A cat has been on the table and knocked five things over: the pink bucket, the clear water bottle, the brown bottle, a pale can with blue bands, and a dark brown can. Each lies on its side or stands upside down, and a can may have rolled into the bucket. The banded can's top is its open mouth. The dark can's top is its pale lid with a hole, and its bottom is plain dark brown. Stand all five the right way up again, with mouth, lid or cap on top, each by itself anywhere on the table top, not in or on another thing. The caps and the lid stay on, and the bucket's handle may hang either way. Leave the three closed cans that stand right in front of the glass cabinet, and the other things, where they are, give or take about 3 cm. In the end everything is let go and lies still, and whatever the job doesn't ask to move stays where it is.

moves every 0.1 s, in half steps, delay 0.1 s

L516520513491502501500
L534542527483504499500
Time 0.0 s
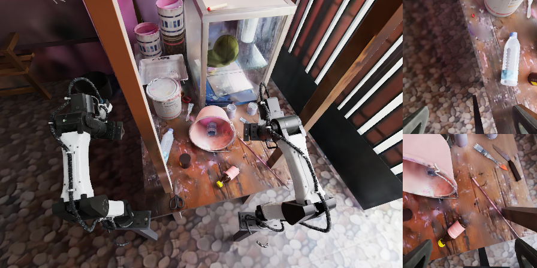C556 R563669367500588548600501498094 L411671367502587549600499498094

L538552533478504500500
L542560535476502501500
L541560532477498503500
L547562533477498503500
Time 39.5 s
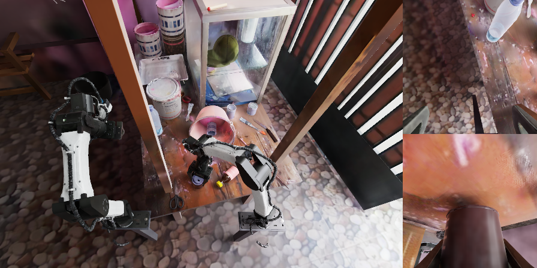C556 R503733337486590458592496461059 L411671367502587549600498498093

R489492489491502507490
R492494494494502504490
R497498497
R498498499
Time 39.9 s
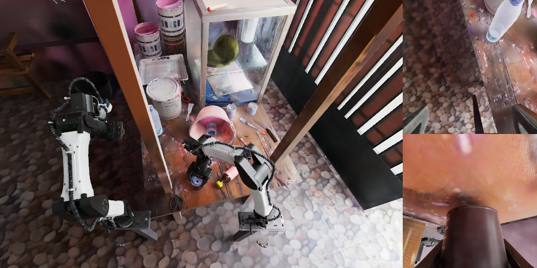C556 R502732336482587454592497460059 L411671367502587549600498498093

hold
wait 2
R501508503
R501518503
R501522503
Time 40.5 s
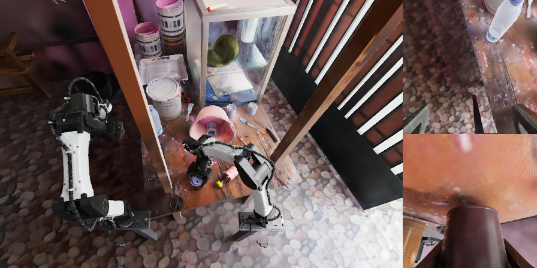C556 R502733335482587454592497460059 L411671367502587549600498498093

R502526501
R503524499
R503520499
R503516499
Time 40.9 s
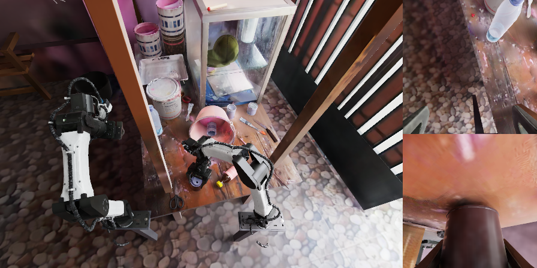C556 R501735336482587454591497460059 L411671367502587549600498498093

R503512497
R505510498501500498536
R505508498501500498536
R505508498501500498529
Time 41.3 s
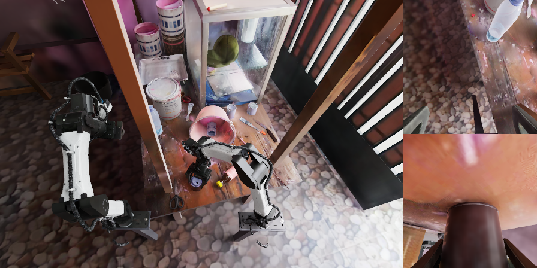C556 R501736336482587454592498460079 L411671367502587549600498498093

R505508498
R503504499
hold
hold
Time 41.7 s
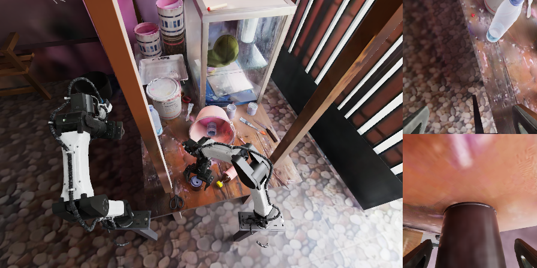C556 R502737336482587454591497460093 L411671367502587549600498498093

R507476514
R513452525
R523432544510496498500
R531418556519492497500
R539440553531486493500
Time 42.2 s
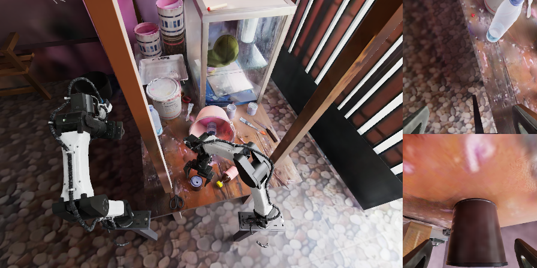C556 R502732341480587456591500458093 L411671367502587549600498498093

R543458548541484489500
R540470549550482488482
R538476555554482490482
R533482561558482490490
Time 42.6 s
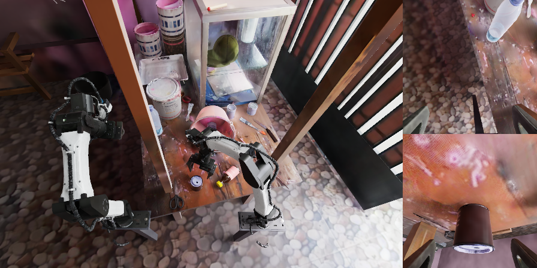C556 R506728347485594468593503463081 L411671367502587549600498498093

R527488570562484491500
R524484577566486493500
R522480583568486493500
R520472588568486492500
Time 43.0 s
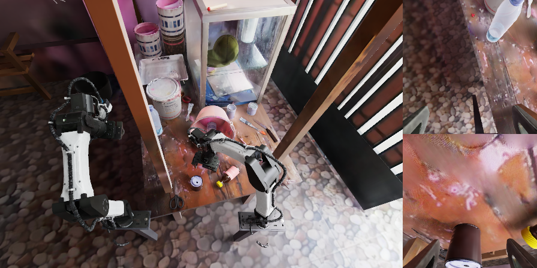C556 R511729354492599489595505470076 L411671367502587549600498498093

R518470592570486492500
R517470594571484490500
R517468594571484490500
R513464599571484490500
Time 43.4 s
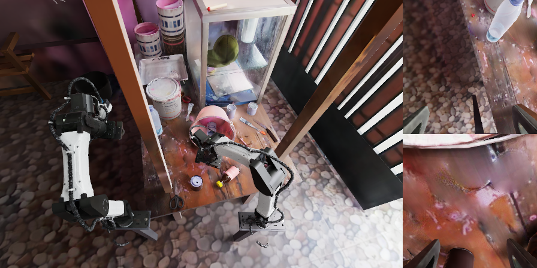C556 R516729362497599514597506478076 L411671367502587549600498498093

R509462603572484493500
R505456604572484493500
R503452603574484494500
R501444602577486493500
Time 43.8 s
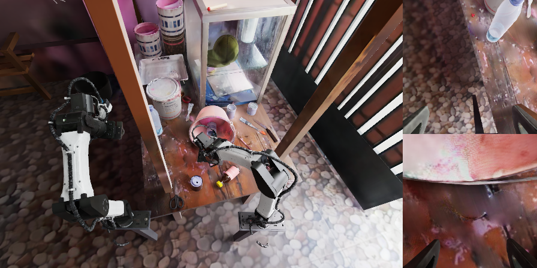C556 R518731371500593536599504489076 L411671367502587549600498498093

R502438600577488493500
R503430603578492494500
R505422604578494494500
R507422613572498498500
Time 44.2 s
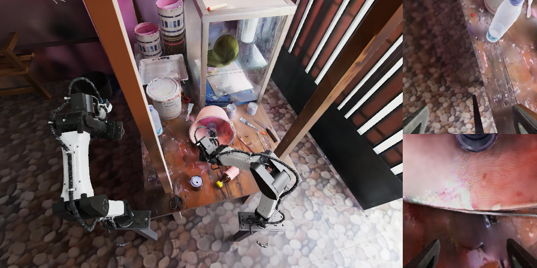C556 R520733379501582558600500499076 L411671367502587549600498498093

R506424617564500498500
R503430612554504501500
R500446582541504500500
R496460568530504500500
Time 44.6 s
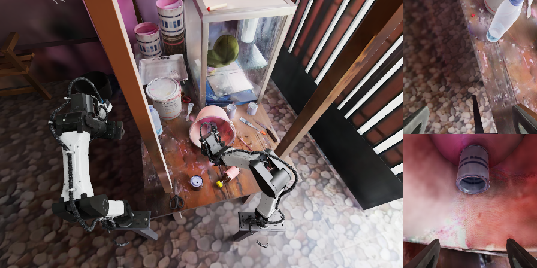C556 R522729391501568574600498501076 L411671367502587549600498498093

R494460562525504502500
R496462563523504503500
R494458562523506503500
R489454558522504505500
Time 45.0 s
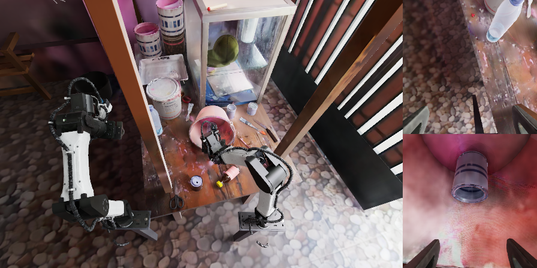C556 R523731395502566575600496501076 L411671367502587549600498498093

R486454555521504507500
R489456552521504507500
R489458552519502506500
R488458549519502506500
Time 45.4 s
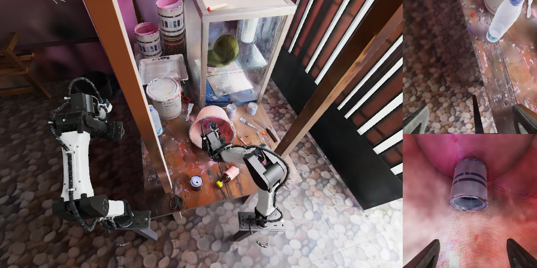C556 R523731399503565576600495500076 L411671367502587549600498498093

R484456543518502508500
R482454538518502508500
R482454534518502508500
R484456534518502508500
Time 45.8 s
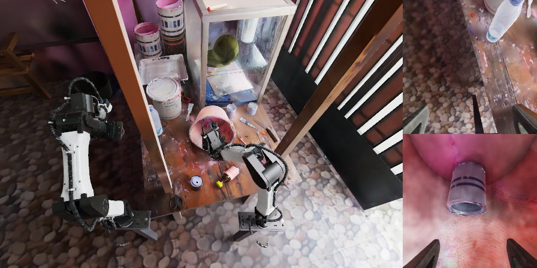C556 R523731400503564576600495500076 L411671367502587549600498498093

R484458532518502508500
R484458532518502508500
R489462528517502507500
R494472519511502505500
